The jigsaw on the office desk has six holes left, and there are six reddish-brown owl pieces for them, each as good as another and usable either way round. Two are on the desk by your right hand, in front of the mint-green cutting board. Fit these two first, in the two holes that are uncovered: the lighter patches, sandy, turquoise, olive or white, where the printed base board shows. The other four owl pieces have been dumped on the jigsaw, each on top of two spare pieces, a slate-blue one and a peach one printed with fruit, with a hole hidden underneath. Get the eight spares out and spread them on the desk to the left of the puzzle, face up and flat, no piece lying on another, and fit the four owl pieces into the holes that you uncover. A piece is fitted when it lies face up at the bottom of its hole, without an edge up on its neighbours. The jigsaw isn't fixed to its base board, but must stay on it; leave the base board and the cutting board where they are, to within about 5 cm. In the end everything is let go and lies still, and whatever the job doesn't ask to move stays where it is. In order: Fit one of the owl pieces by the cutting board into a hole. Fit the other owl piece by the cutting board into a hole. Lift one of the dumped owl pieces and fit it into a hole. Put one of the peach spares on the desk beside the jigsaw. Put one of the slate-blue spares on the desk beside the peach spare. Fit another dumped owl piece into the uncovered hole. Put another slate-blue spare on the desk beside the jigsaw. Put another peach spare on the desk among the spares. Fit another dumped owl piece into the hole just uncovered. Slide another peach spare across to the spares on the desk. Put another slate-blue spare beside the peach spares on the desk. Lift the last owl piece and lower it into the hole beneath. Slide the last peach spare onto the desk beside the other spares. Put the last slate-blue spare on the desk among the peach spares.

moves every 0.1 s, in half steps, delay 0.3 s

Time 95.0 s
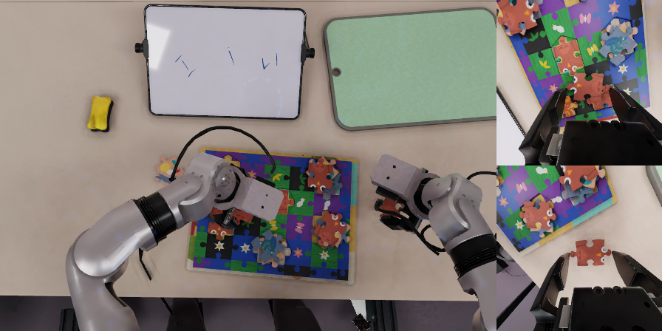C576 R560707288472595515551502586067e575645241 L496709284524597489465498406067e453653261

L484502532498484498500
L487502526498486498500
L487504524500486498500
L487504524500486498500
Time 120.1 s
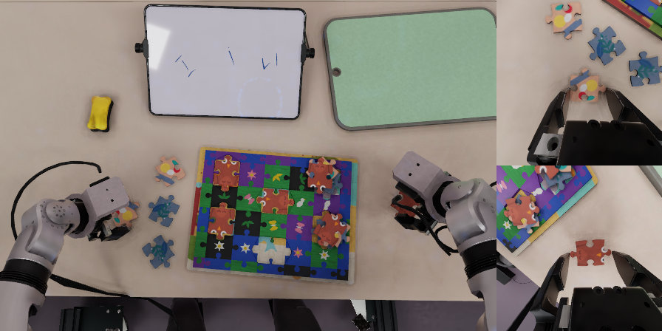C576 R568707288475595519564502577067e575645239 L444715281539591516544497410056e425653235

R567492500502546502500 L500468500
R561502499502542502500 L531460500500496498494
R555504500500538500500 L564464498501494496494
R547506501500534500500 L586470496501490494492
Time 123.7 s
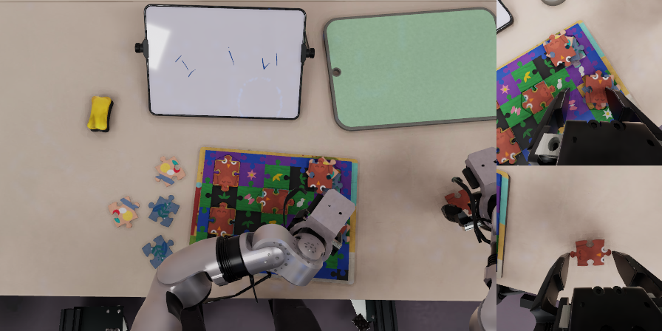C576 R592707288489595530595501531067e575648240 L536710278533585541579498439056e476677255

L528492493
L524490492e518504491
L518490493502504498500e514504492
L514490492502506498500
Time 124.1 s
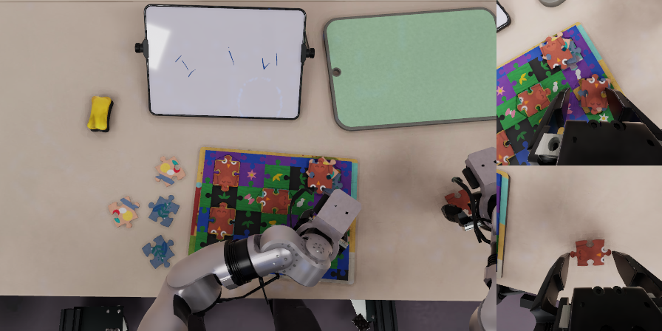C576 R592707288489595530595501531067e575648240 L538711279532585542581499441056e479678253

L509492494
L512492492502506498500
L512492490503504496500
L510494492
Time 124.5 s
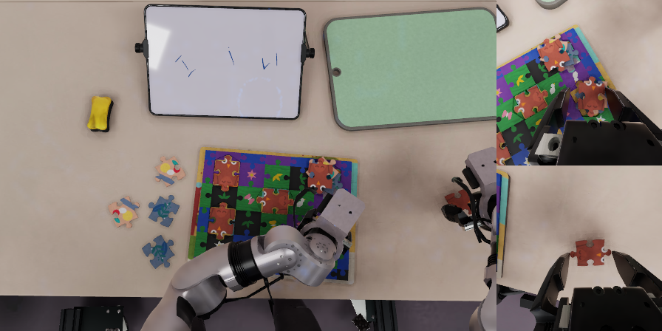C576 R592707288489595530595501531067e575648240 L539710279532585542581498441056e481678252

L507494493
L505498497
hold
hold
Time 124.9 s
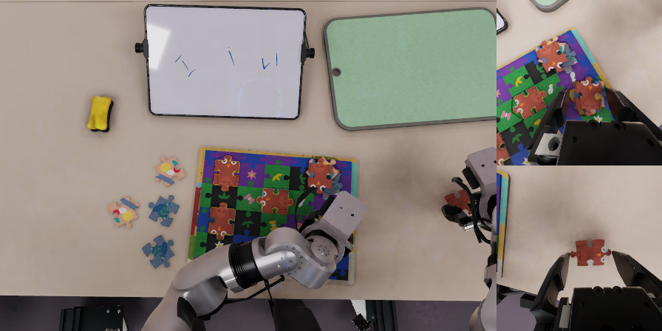C576 R592707288489595530595501531067e575648240 L540709278534584543580498440056e481679252

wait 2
L500504500
L500510500
L498512500500502502500
L498514500
L496514501
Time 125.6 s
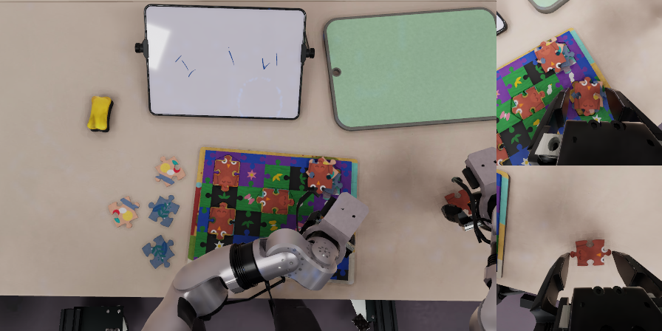C576 R592707288489595530595501531067e575648240 L541709278534583543580498440056e481679252

L496512501
L496510501
L498508502
L498506502
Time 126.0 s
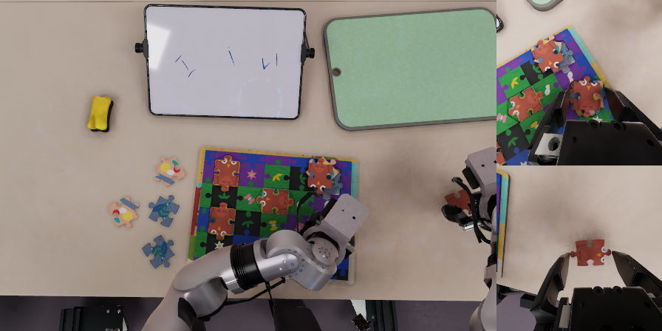C576 R592707288489595530595501531067e575648240 L541711277534584543579499439056e481679252

L496506501
L498504500
L498504500
hold
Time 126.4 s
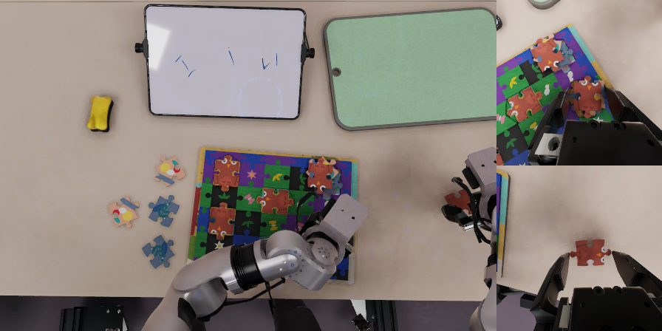C576 R592707288489595530595501531067e575648240 L541712278534584543579499439056e481679252

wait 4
L500500502500500500494
L500500502500500500494
L498500502500498500487
L500500500502500500487
L500498500500500500487
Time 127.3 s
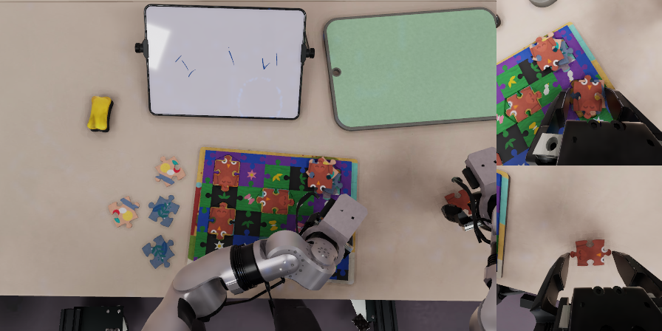C576 R592707288489595530595501531067e575648240 L541712277534584542579499439053e481679252

L500498500500500500487
L500498498500500500494
L500498500500500500494
L500500500500500500494
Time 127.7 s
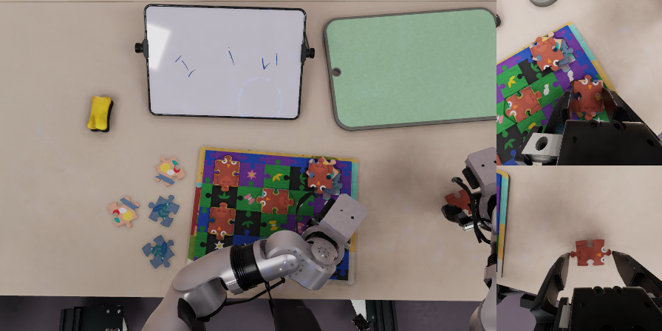C576 R592707288489595530595501531067e575648240 L541712278534584543580498439044e481679251

L502500498500500500504
hold
hold
hold
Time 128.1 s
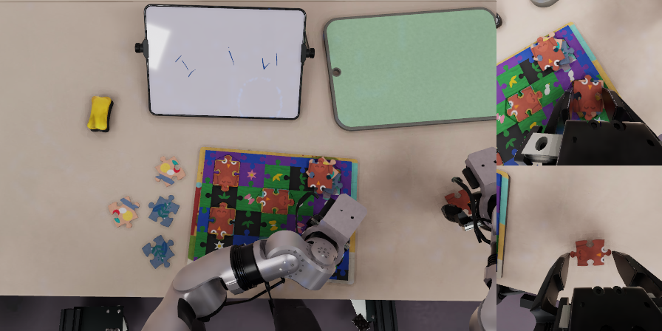C576 R592707288489595530595501531067e575648240 L540712278533584543580499440044e481679251

hold
hold
L500490502
L500482500
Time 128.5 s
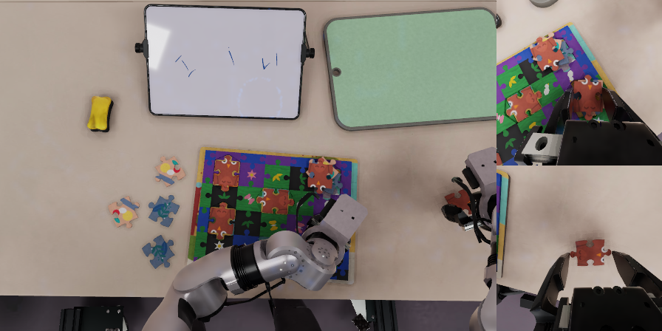C576 R592707288489595530595501531067e575648240 L541712277534584543580499439044e481679251

L485472493500518500500
L474468485500536498500
L465472479500548498500
L468480474500550498500e453498512
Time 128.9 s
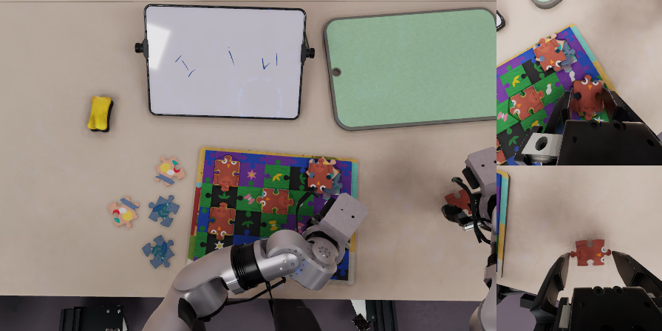C576 R592707288489595530595501531067e575648240 L540711278533584543580500440044e480679252

L468490474500550498500e452498507
L466494475500550498500
L461500481502548500500
L461500479502548500500
